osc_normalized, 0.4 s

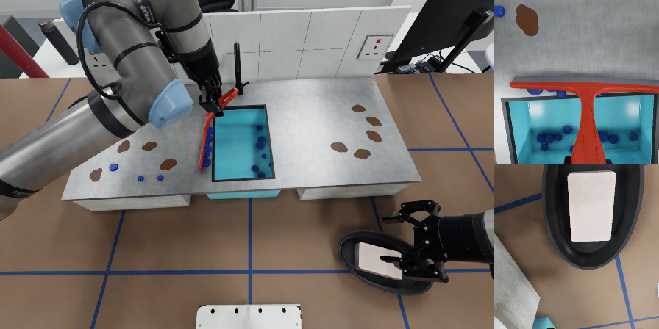R 247 -292 193, 16 49 -86, -95 30 0, 80. L 568 66 261, -2 -20 -98, 100 -4 -1, 35. Camera 154 -2 700, 49 0 -87, -2 -100 -1

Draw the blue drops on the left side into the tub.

[-0.037, -0.097, -0.056, -0.037, 0.015, 0.001, -0.84, -0.022, -0.111, 0.003, 0.001, -0.003, 0.019, 1.00]
